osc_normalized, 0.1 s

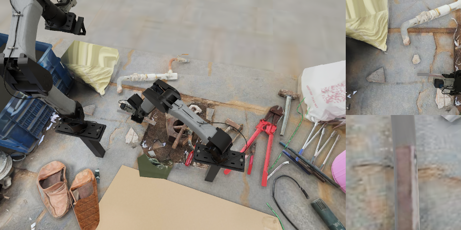R 256 172 55, 24 44 -86, 97 -14 20, 17. L 280 355 617, 46 1 -89, -1 -100 -2, 92. Camera -349 -194 1192, 50 11 -86, 22 -98 0

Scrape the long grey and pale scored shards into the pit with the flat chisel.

[-0.004, -0.008, -0.009, -0.012, 0.001, 0.004, 1.00, 0.000, 0.000, 0.000, 0.000, 0.000, 0.000, -1.00]
